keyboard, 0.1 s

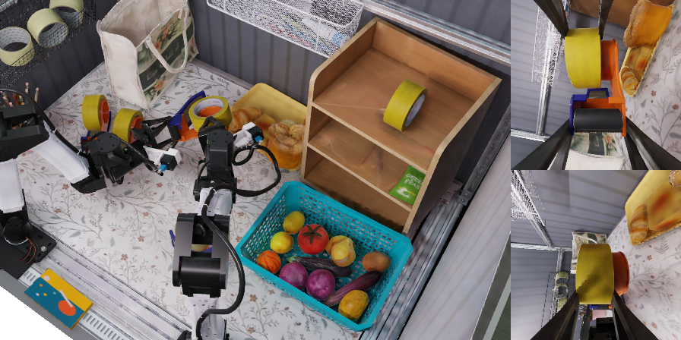R -112 1043 885, -16 23 96, 20 96 -20, 42. L -222 1090 918, 75 -2 67, 18 97 -17, 60. Camera 1248, 0 81 59, 100 1 0

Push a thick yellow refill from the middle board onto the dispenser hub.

R> d1 f3 x42 L> x41
